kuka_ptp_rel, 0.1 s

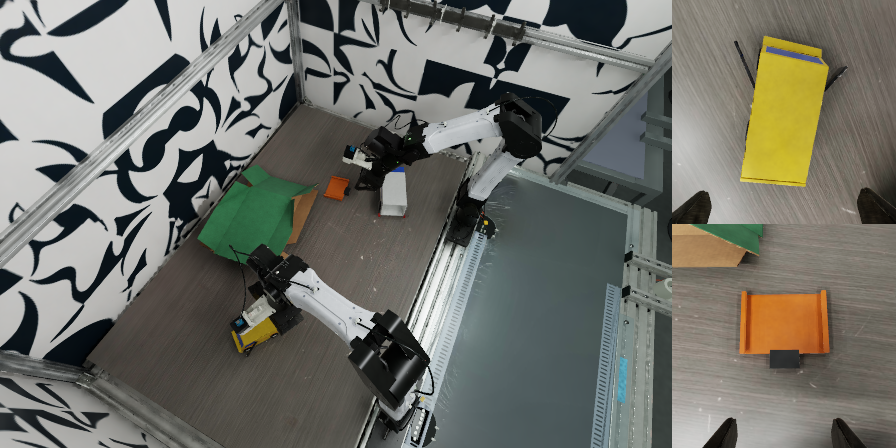R joints 10 83 46 -21 1 2, 346 -245 82, 53 8 -84, 14 -99 -1, 56. L joints -17 101 79 -55 -18 -81, 369 250 112, 27 24 -93, 90 -41 15, 91. Camera 127 384 944, 22 -45 -87, -90 -44 0

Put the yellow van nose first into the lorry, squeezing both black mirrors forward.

R: GRIP(55.9)
L: PTP_REL {A1 -0.48, A2 0.45, A3 -0.19, A4 0.46, A5 -1.82, A6 0.70}
L: GRIP(92.3)
